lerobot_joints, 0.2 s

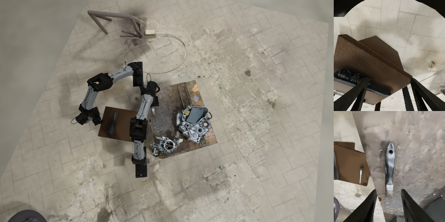R joints 76 123 100 -68 0 -20, 103 56 504, 0 -1 -100, 99 10 0, 51. L joints -138 148 107 -50 -2 19, -337 27 343, 4 0 -100, -39 92 -2, 91. Camera 180 -331 1798, 2 25 -97, 100 -7 0
{"right_j1.pos": 75.6, "right_j2.pos": 122.7, "right_j3.pos": 99.9, "right_j4.pos": -67.5, "right_j5.pos": 0.2, "right_j6.pos": -20.3, "right_grip.pos": 56, "left_j1.pos": -137.6, "left_j2.pos": 148.3, "left_j3.pos": 106.6, "left_j4.pos": -50.0, "left_j5.pos": -1.6, "left_j6.pos": 19.3, "left_grip.pos": 99}

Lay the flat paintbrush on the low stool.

{"right_j1.pos": 75.5, "right_j2.pos": 122.9, "right_j3.pos": 99.5, "right_j4.pos": -67.1, "right_j5.pos": 0.0, "right_j6.pos": -20.1, "right_grip.pos": 56, "left_j1.pos": -137.6, "left_j2.pos": 148.3, "left_j3.pos": 106.6, "left_j4.pos": -50.0, "left_j5.pos": -1.6, "left_j6.pos": 19.3, "left_grip.pos": 99}
